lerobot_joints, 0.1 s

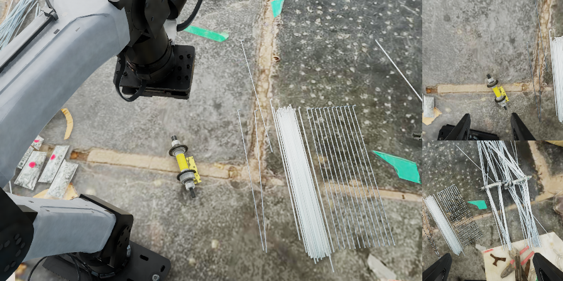R joints -12 76 97 -83 -7 -11, 274 -251 310, 47 2 -88, 2 -100 -2, 95. L joints -1 69 66 -73 -2 -19, 231 218 182, 23 3 -97, 30 -95 4, 48. Camera -79 -3 694, 44 21 -87, 43 -90 0
{"right_j1.pos": -11.7, "right_j2.pos": 76.2, "right_j3.pos": 96.6, "right_j4.pos": -83.4, "right_j5.pos": -6.6, "right_j6.pos": -11.0, "right_grip.pos": 100, "left_j1.pos": -1.2, "left_j2.pos": 69.0, "left_j3.pos": 65.6, "left_j4.pos": -73.1, "left_j5.pos": -2.0, "left_j6.pos": -19.1, "left_grip.pos": 51}

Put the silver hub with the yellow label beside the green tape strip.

{"right_j1.pos": -11.7, "right_j2.pos": 76.2, "right_j3.pos": 96.6, "right_j4.pos": -83.4, "right_j5.pos": -6.6, "right_j6.pos": -11.0, "right_grip.pos": 100, "left_j1.pos": -4.4, "left_j2.pos": 70.1, "left_j3.pos": 59.9, "left_j4.pos": -70.2, "left_j5.pos": -3.1, "left_j6.pos": -32.7, "left_grip.pos": 50}
